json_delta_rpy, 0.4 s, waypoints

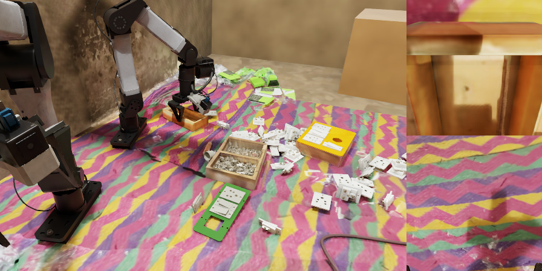R 179 -476 302, 49 -7 -87, -39 -91 -15, 92. L 186 329 35, -1 0 -100, -57 -82 0, 92. Camera 404 -706 542, -13 86 -49, 99 15 0

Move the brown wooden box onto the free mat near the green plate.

{"left": {"position": {"x": 0.0, "y": -1.7, "z": -7.7}, "rotation": {"roll": -0.4, "pitch": 0.0, "yaw": -0.1}}}
